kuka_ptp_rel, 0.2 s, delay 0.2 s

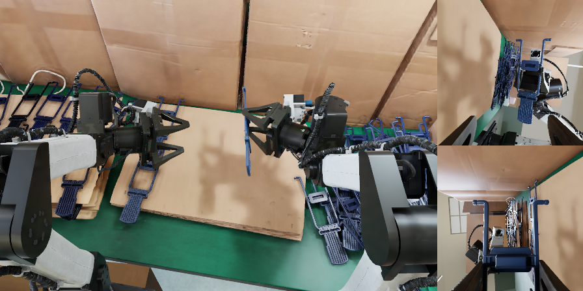R joints 11 99 45 37 -54 73, 385 -18 162, 40 90 -18, -3 -18 -98, 55. L joints 9 84 37 5 69 -52, 323 123 152, 41 -88 -24, 15 -19 97, 76. Camera -111 -32 728, 59 10 -80, 16 -99 0

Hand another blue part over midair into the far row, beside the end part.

R: PTP_REL {A1 1.03, A2 1.07, A3 -0.48, A4 3.35, A5 1.34, A6 1.99}
R: GRIP(43.9)
L: PTP_REL {A1 -0.94, A2 2.41, A3 -1.03, A4 19.15, A5 -1.00, A6 -5.22}
L: GRIP(76.6)
